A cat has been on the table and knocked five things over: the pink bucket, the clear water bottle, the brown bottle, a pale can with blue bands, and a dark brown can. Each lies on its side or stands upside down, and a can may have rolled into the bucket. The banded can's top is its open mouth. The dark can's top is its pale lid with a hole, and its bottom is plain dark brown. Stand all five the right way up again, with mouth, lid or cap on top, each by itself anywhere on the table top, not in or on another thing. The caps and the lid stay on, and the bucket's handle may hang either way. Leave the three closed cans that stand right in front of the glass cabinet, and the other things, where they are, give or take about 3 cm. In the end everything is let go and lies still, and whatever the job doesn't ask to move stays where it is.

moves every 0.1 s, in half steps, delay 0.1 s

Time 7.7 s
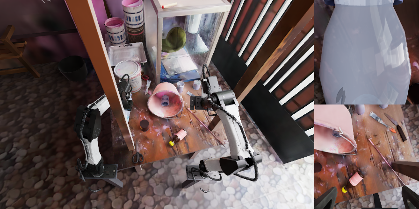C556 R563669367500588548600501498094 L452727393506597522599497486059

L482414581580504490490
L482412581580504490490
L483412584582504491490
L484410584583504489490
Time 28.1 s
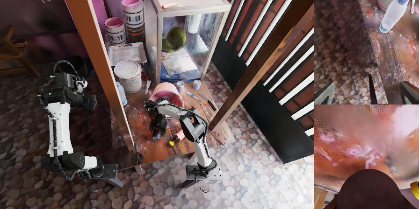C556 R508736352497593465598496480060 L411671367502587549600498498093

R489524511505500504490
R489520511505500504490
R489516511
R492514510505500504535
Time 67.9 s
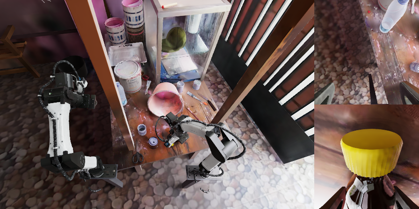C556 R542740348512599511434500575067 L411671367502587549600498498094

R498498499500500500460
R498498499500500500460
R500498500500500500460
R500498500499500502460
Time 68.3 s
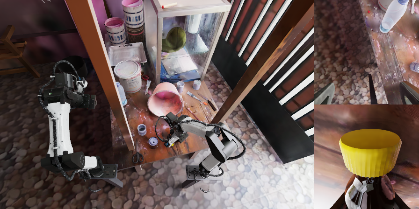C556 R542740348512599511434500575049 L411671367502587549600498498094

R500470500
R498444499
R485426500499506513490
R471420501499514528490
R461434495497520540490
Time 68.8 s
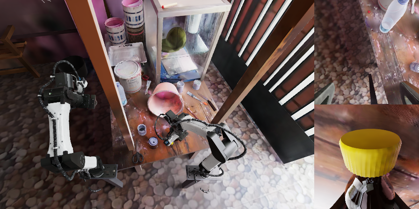C556 R541735349511599511434499575049 L411671367502587549600498498094

R454450492491524548490
R447462491489526552490
R439464496490526556490
R429462503492526562490
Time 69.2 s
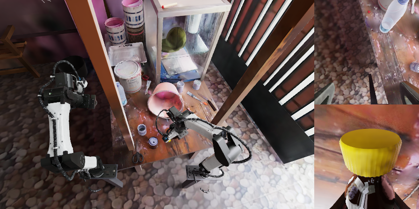C556 R537730349495600507443491582049 L411671367502587549600498498094

R425462508494524567490
R425464508493522569490
R429466505493522569490
R429464505491520570490
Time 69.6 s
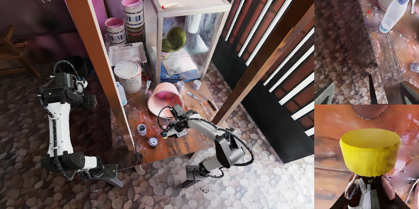C556 R530728349473596504457484589049 L411671367502587549600498498094

R428462507492518570490
R429460510492518572490
R431458510492516572490
R434456514493518575490
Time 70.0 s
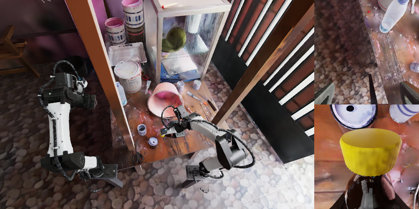C556 R525729349451587502471482594049 L411671367502587549600498498094

R436452519495518576490
R439450522495518576490
R441442527497518575490
R445436533497516575490
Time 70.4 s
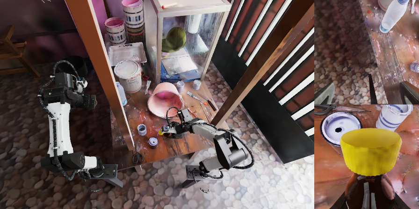C556 R521730350431573504489484598049 L411671367502587549600498498094

R449434535495516574490
R457434532494512573490
R461434525492510570490
R468430519494506567490
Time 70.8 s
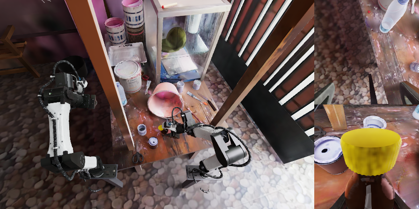C556 R518729354416554510506491599049 L411671367502587549600498498094

R472426515497502564490
R479430509500498558490
R486438503501494555490
R487450499508492544490
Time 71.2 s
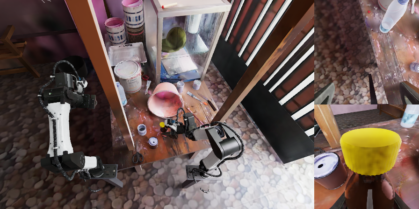C556 R516728356408536514516503599049 L411671367502587549600498498094

R488456497512490533490
R489456495517490527490
R492460494519490523490
R495472491516490520490
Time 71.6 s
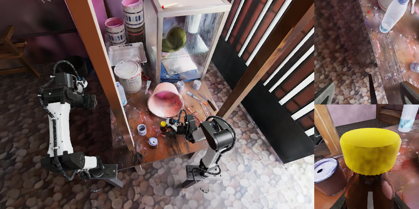C556 R516728357405527514517507598049 L411671367502587549600498498094

R495478491515490517490
R497474492515490517490
R497470492514490514490
R498470490512490512490
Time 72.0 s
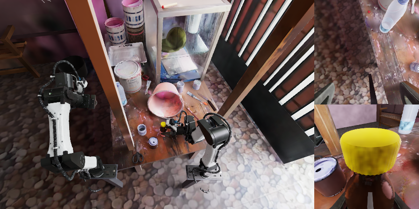C556 R515730357404523514516506599049 L411671367502587549600498498094

R499470491512492512490
R499472491512492512490
R498470490512492512490
R497474492511492509490
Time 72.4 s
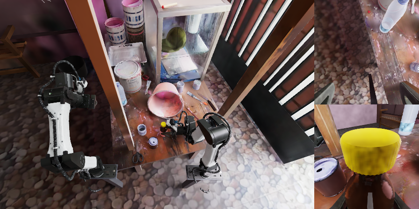C556 R515729356403522513515506599049 L411671367502587549600498498094

R498478495510494508490
R499484497507496505490
R500490500
R499496502
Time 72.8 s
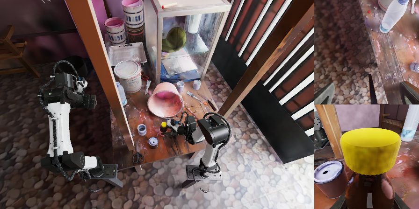C556 R515726355402518511512503599049 L411671367502587549600498498094

hold
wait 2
R501510503
R501520503
R499526502
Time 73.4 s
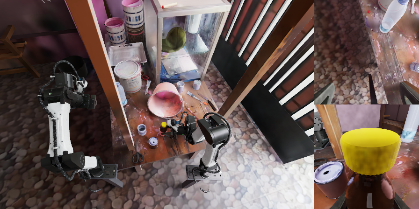C556 R515726355402517511511502599049 L411671367502587549600498498094

R499532502
R499522502
R499516502
R499510502
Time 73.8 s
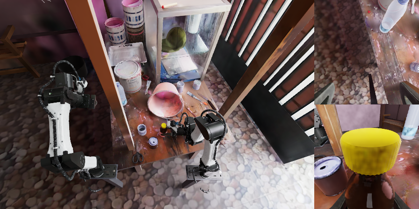C556 R515730355402517511511502599049 L411671367502587549600498498094

R500510500
R500510500498502499540
R500510500498502499540
R501512498496502498538
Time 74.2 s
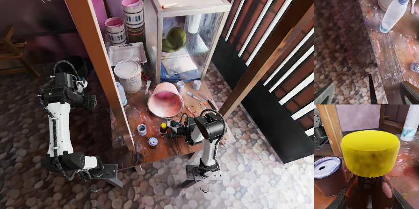C556 R515729356402516511511500599071 L411671367502587549600498498094

R502518496493502497508
R502518496493502497500
R502514496493502495500
R501510498
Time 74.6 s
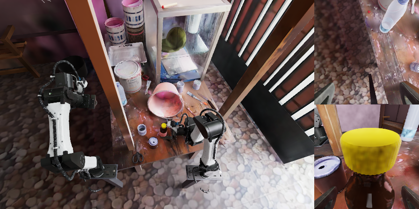C556 R515730356402516511511501599093 L411671367502587549600498498094

R502506501
R529500499
R558494496
R575480496503502499500
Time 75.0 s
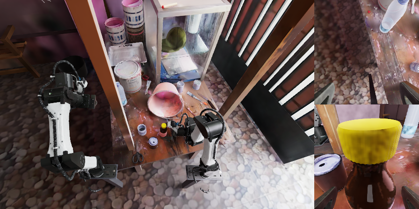C556 R517731356402518512513503599093 L411671367502587549600498498094

R577470493508498501500
R565456499514500497462
R557446509519506491462
R543438522524512484481
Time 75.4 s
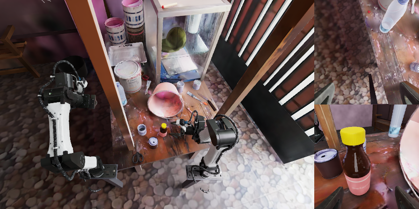C556 R530726359404519521521497598066 L411671367502587549600498498094

R533436535528518479500
R527444546527524472500
R523450553526530468500
R520448560527534466500
